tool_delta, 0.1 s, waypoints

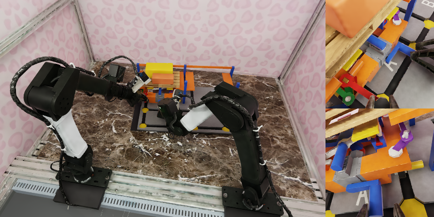R 29 698 650, -9 42 90, 93 35 -7, 29. L -84 651 665, 66 64 39, 51 0 -86, 17. Camera 746, 0 74 67, 100 0 0

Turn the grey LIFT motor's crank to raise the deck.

R499494512503498498502 L499500500502500500495
